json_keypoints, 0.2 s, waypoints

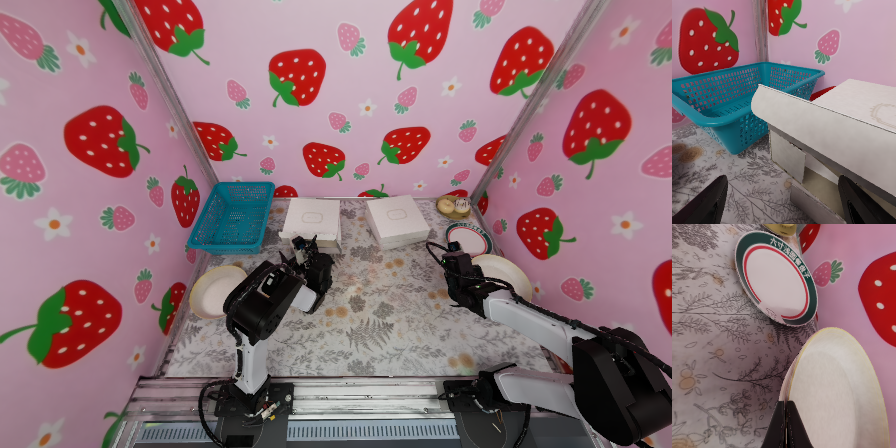R 317 -341 98, 60 -57 -56, -16 -77 62, 4. L 412 236 110, 79 61 -8, 61 -79 0, 81. Camera -51 89 798, 64 -1 -77, -1 -100 0
{"right": {"points": [245.1, -272.2, 165.2, 319.2, -331.7, 91.0, 315.5, -350.0, 105.8]}, "left": {"points": [316.8, 163.3, 119.8, 442.6, 195.9, 110.0, 380.9, 276.4, 109.7]}}

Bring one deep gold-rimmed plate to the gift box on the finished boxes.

{"right": {"points": [245.1, -272.1, 165.0, 319.0, -333.3, 92.2, 315.8, -348.7, 104.6]}, "left": {"points": [321.8, 177.7, 119.8, 446.4, 215.2, 110.0, 380.7, 293.7, 109.7]}}
